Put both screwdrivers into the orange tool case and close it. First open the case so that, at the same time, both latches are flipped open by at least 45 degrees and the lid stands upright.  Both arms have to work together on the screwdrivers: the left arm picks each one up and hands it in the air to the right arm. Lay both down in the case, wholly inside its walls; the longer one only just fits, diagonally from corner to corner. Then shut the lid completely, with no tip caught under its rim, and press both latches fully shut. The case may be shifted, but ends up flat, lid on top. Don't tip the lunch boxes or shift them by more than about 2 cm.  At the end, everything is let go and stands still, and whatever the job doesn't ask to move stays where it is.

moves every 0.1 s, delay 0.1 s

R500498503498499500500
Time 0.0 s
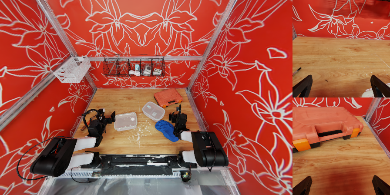C549 R565681358518540590598483488096 L419667356506516599600494495096

R499497507495498500500
R498492513492496500492
R498486518491495500492
R498484520488494500488
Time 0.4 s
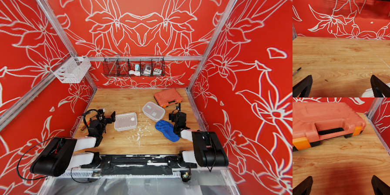C549 R565680361516546587598482491089 L419667356506516599600494495096

R498488519484493500492
R497491519480492500488
R496495518476491501491
R495503517472490501486
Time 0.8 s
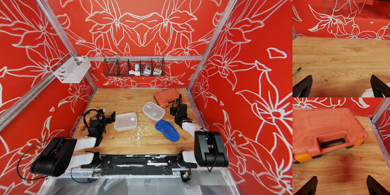C549 R565672371511556582598481499073 L419667356506516599600494495096

R495507515470489501490
R495511514469489501490
R495512512469489501494
R494515511469489501494
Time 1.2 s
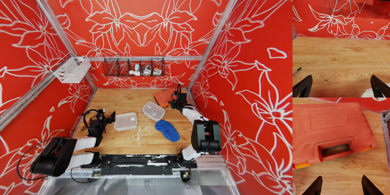C549 R564670381505574567598482512059 L419667356506516599600494495096

R494516509470489501500
R495517507471489502495
R496518503473490502500
R497515495478493502500
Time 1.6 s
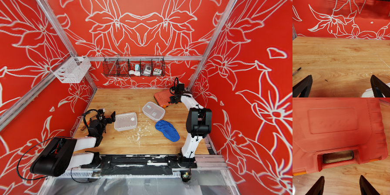C549 R563673391500588548596486525053 L419667356506516599600494495096

R497513492481494502500
R497510493483494502500
R497508499485495502500
R498508496487496502500
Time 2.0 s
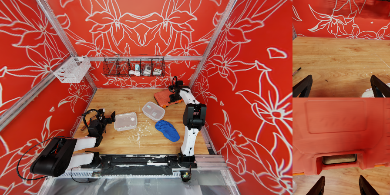C549 R562675393498593536594490531053 L419667356506516599600494495096

R498509493487496502500
R497508493488496502500
R498507495490497502500
R498507495490497502500
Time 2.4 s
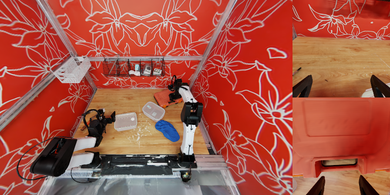C549 R562676394497596529594492534053 L419667356506516599600494495096

R497508495489497502500
R497506495491497502500
R497507492492498502500
R497506488493498502500
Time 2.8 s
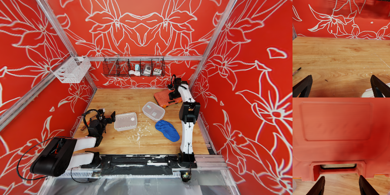C549 R562677395497597524593494536053 L419667356506516599600494495096

R498504491495499502500
R498504494496499502500
R498504494496499502500
R498503496497499501500
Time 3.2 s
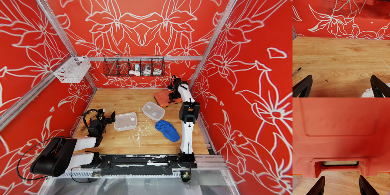C549 R562677394496598522593496537053 L419667356506516599600494495096

R499503497
R500502498
hold
hold
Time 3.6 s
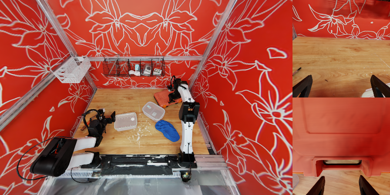C549 R561678393495598520593497538053 L419667356506516599600494495096

hold
R500506501
R500513502
R499522503
R499527504
R499526506
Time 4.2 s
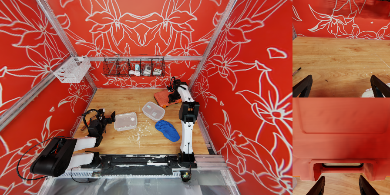C549 R561683393495598518593498538053 L419667356506516599600494495096

R498523508
R498521507
R498518506
R498513504
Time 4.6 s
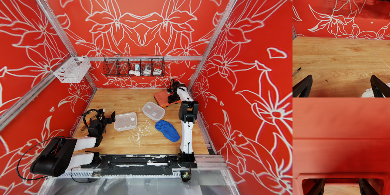C549 R562689395495598520593497538053 L419667356506516599600494495096

R498509502
R503507500500502500500
R508506498500504500500
R514505496499507500500
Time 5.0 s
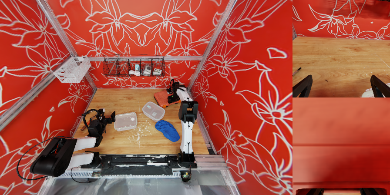C549 R561690395495598521593497538053 L419667356506516599600494495096

R520503493499509500500
R524502490498510499500
R527502487498512499500
R531501483497513498500
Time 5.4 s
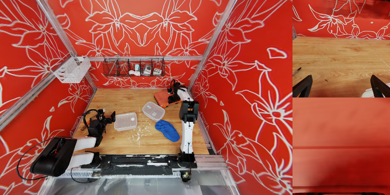C549 R563690396492597523594499535053 L419667356506516599600494495096

R535502479496515497500
R535502474495515497500
R533502472495514497500
R532503470494513496500
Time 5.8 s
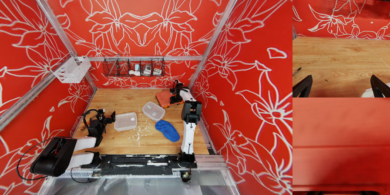C549 R568690394493596525596500528052 L419667356506516599600494495096

R531503470494513496500
R529503471494512496500
R527503471494511496500
R523504475493510496500
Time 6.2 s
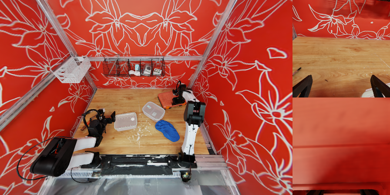C549 R573690390494596526597500523052 L419667356506516599600494495096

R519504478493509496500
R515503482493506496500
R512502483493505496500
R508500486493502496500
R504498489493499496500
R502489489494498496505
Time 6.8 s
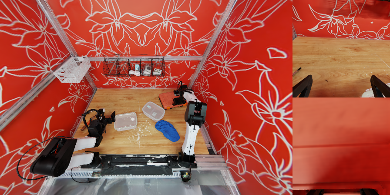C549 R574689389495597525598500521052 L419667356506516599600494495096

R500481491495497497505
R499471490496497497506
R500463488497498497500
R488470481498499498479
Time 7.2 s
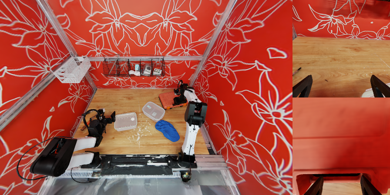C549 R575684387496598521597499523059 L419667356506516599600494495096

R476477474499500498478
R473479475501500498488
R470479479503500498473
R475481487505502498474
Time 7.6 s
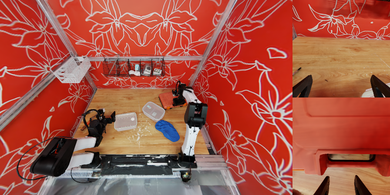C549 R566682379495598517596501526026 L419667356506516599600494495096

R479486488505503498486
R482487491505503498500
R485486493506503498500
R491485497506503497500
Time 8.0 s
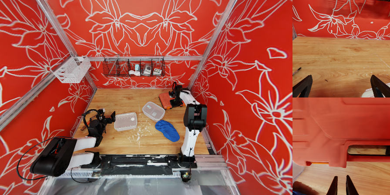C549 R559682374494599516596501526012 L419667356506516599600494495096

R493484498506503497489
R494485499506503498489
R494486497505503498500
R493486496505502498500
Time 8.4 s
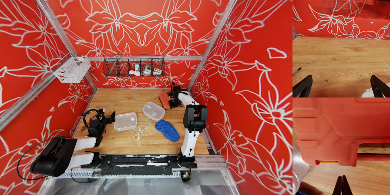C549 R557682373494598517597501526000 L419667356506516599600494495096

R493485496505502498500
R493485496505502498500
R496485499505502498500
R498486500505502498500
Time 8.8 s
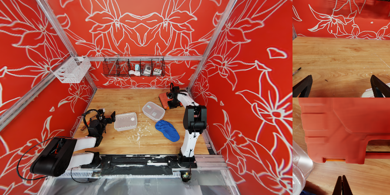C549 R554682372494598518597501526000 L419667356506516599600494495096

R500486501505502498500
R501486500504502498500
R501486500504502498500
R500485500504502498500
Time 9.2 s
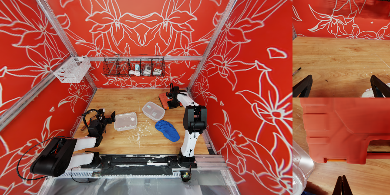C549 R554681372495598518597500525000 L419667356506516599600494495096

R500487500504501498500
R500492500503501499500
hold
R501503500
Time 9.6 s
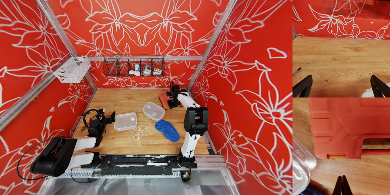C549 R554678372496597522597498524000 L419667356506516599600494495096

R501503501
R500502501
R500502501
hold
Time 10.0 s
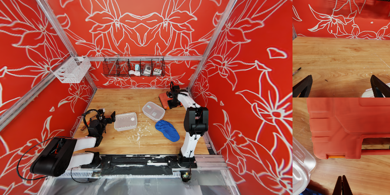C549 R554678372497597523597498524000 L419667356506516599600494495096

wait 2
R500502500
hold
R497504504
R494507508499498500500
R490510513
R487511518500497500500
R490509515
R494507511
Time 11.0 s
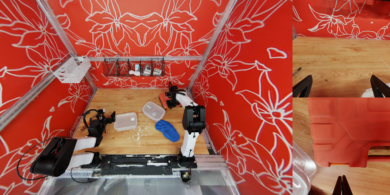C549 R552682375496598521597498526000 L419667356506516599600494495096

R497508508
R498511507
R498516504
R499519501
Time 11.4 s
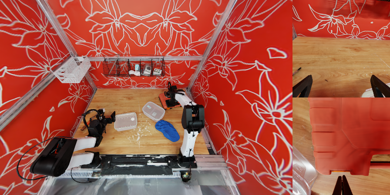C549 R551683377496597523597498526000 L419667356506516599600494495096

R500521494
R501520490
R503523485
R504526480496500500500
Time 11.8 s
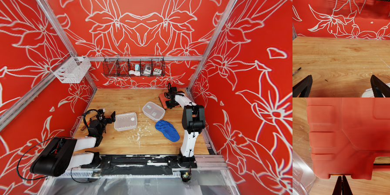C549 R551684376496596528597497526000 L419667356506516599600494495096

R505527474494500499500
R505528469492499499500
R505526468491499499500
R506524468490499500500
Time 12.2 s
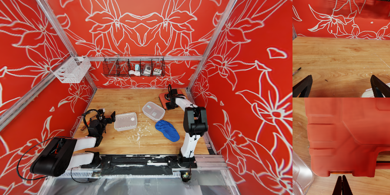C549 R552687373496595530597496525000 L419667356506516599600494495096

R505515474491499500500
R503503483493499500500
R502480496
R501466500
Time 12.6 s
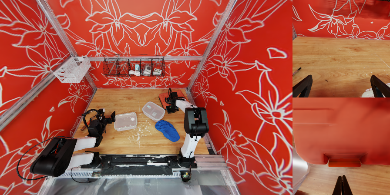C549 R553691365497598521597498525000 L419667356506516599600494495096

R499460509
R498462514
R497473511
R498486506
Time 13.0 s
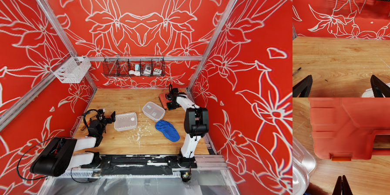C549 R553678372497597526597497525000 L419667356506516599600494495096

R498499501496499500500
R499502501495499500500
R499501501497499500500
R499499502
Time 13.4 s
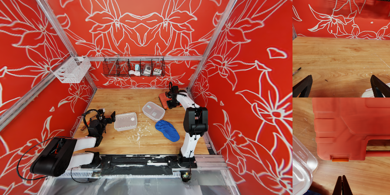C549 R553678372497597523597497525000 L419667356506516599600494495096

hold
hold
hold
hold
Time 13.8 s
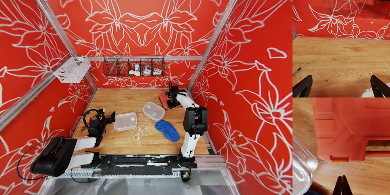C549 R553678372497597523597497525000 L419667356506516599600494495096

hold
hold
hold
hold
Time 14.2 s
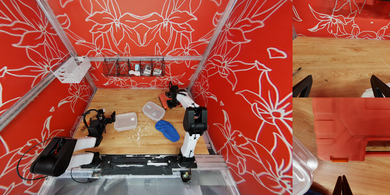C549 R553678372497598522597497525000 L419667356506516599600494495096

hold
hold
R497503504
R496507508
R495512511
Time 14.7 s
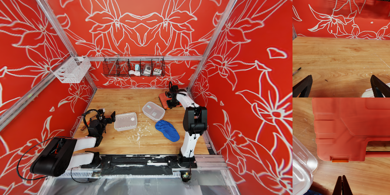C549 R552679373497598521597497526000 L419667356506516599600494495096

R495514513
R496514510
R497511508
R499511505
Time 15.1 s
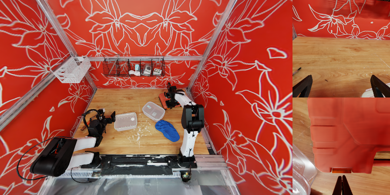C549 R551683375497598520596498527000 L419667356506516599600494495096

R499514502
R500517496
R501517492
R502515490
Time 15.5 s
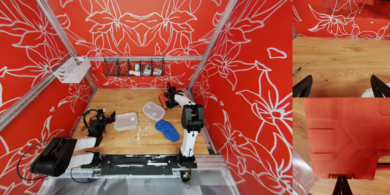C549 R551686375497598521596497527000 L419667356506516599600494495096

R503514488
R504512486
R504512484
R504508485
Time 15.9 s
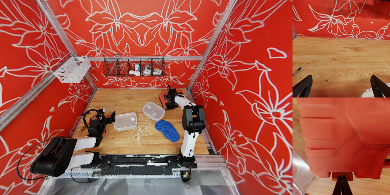C549 R552689371497598520596497527000 L419667356506516599600494495096

R504502487
R504494489504500501500
R504490490504500501500
R504482495504500501500
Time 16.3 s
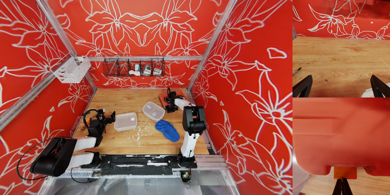C549 R552692366497598518596498528000 L419667356506516599600494495096

R503475499504501501500
R510465504504501501500
R517454509503501501500
R538461518504501500500
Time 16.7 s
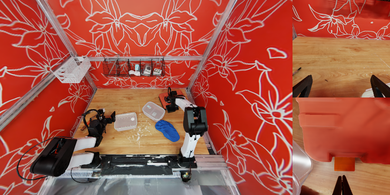C549 R554686368497598520596498528000 L419667356506516599600494495096

R556476522
R567495521
R569509521496499500500
R564511521496497501500
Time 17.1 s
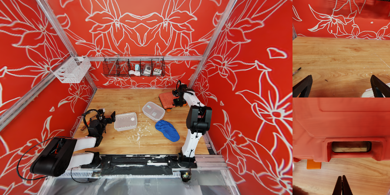C549 R575679379499597524597495523000 L419667356506516599600494495096

R561506523497496501500
R549501519498496501500 L506498502501501502500
R537501512498496502500 L513496503503503505500
R516505500496496503500 L530490508507507511500
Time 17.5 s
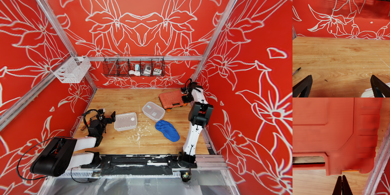C549 R594680389500597525597494524000 L421668356508516598600495493096

R504509495496497503500 L542482513511509517500
R497512494497498503500 L554472518516511522500
R496514496498499502500 L558464521520512525500
R497518497 L559463521521512527500
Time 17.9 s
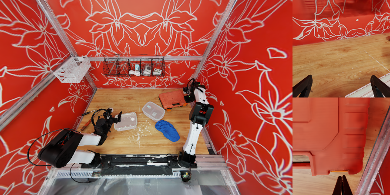C549 R596682388499597523597495526000 L439665360521510597596514477096

R498520497 L559465520520511528500
R499519494 L560470519520512528500
R501519490 L561475519519512529500
R502522485 L562483518518512530500
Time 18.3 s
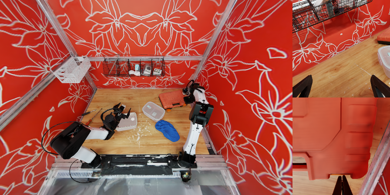C549 R596684387499597524596495526000 L460656366535499594585543469096

R502526481498499502500 L564487517518513530500
R502527476496499503500 L567493517517515531500
R504527471494500503500 L569500517517516532500
R504526469493500503500 L571505516516516533500
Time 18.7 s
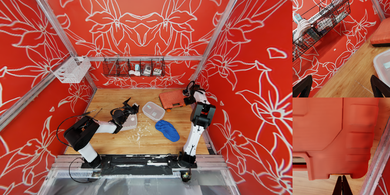C549 R597686385498596528596494527000 L481651372549493587565570469096

R500500500500500500500 L500500500500500500500
R500500500 L500500500500500500500
R500495507 L492499498499498497500
R501496503 L504486506504500498500
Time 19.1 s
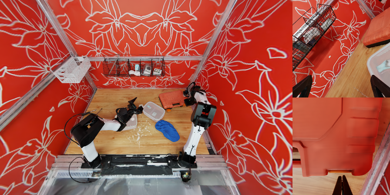C549 R597686385499596528596494527000 L486653372553496585557576468096

L502490504503500498500
R499501498 L501495503
L502495502
L502495502
